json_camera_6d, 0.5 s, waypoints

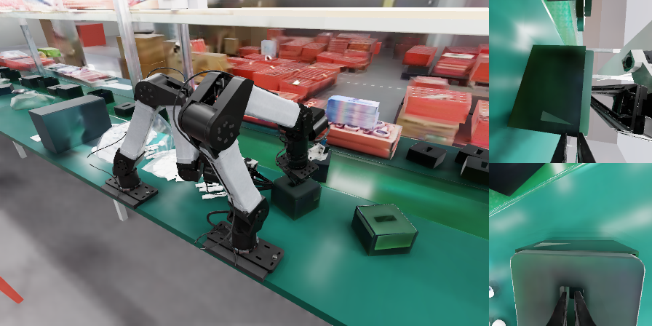R 158 59 796, 15 68 72, 57 54 -62, 9. L 71 66 810, 98 21 -4, 16 -84 -53, 12. Camera 545, -1 -86 -52
{"right": {"position": [0.158, 0.059, 0.796], "rotation": [0.809, -0.504, 0.304, 0.569, 0.536, -0.624], "gripper": 0.009}, "left": {"position": [0.071, 0.066, 0.810], "rotation": [0.139, -0.510, 0.849, 0.156, -0.835, -0.527], "gripper": 0.012}}

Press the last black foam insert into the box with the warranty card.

{"right": {"position": [0.159, 0.072, 0.805], "rotation": [0.809, -0.503, 0.304, 0.568, 0.536, -0.625], "gripper": 0.017}, "left": {"position": [0.069, 0.071, 0.814], "rotation": [0.137, -0.515, 0.846, 0.180, -0.827, -0.532], "gripper": 0.012}}
